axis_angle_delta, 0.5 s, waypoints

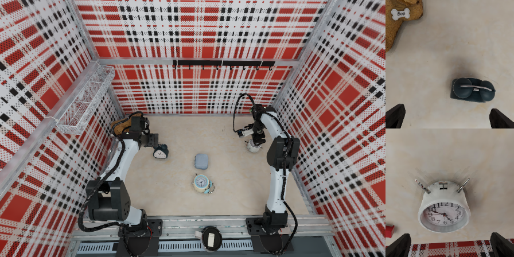R 460 -340 94, 4 -17 -98, 100 0 4, 92. L 387 302 178, 57 0 -82, 0 -100 0, 91. Camera -123 76 888, 64 -2 -77, -2 -100 2

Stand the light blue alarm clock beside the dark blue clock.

right position: -0.6 0.0 -0.7; rotation: -0.10 0.96 0.24 2.9; gripper: 9.2
left position: 0.0 0.0 0.0; rotation: 0.29 0.11 -0.95 0.4; gripper: 9.2
